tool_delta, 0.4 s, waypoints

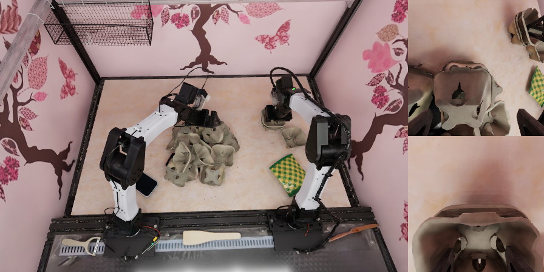R 319 856 572, -1 97 26, 100 0 4, 54. L 24 791 508, 61 76 22, 77 -51 -38, 92. Camera 917, 0 87 49, 100 0 0

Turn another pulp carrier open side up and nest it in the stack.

R495501510500499500511 L483483525504493495489
